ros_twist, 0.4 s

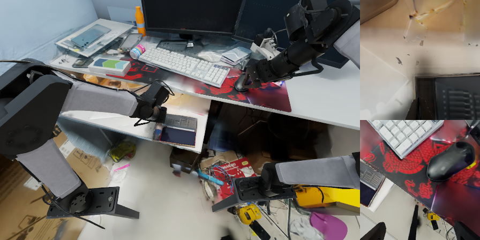R 286 -280 262, 42 14 -90, 28 -96 -1, 86. L 333 71 40, 53 -13 -84, -26 -97 -2, 4. Camera -89 14 578, 59 -7 -81, -7 -100 3

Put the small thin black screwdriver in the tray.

right_twist: {linear: {x: 0.000, y: 0.000, z: 0.000}, angular: {x: 0.00, y: 0.00, z: 0.00}}
right_gripper: {position: 0.087}
left_twist: {linear: {x: 0.000, y: -0.002, z: 0.001}, angular: {x: 0.00, y: 0.00, z: 0.01}}
left_gripper: {position: 0.000}
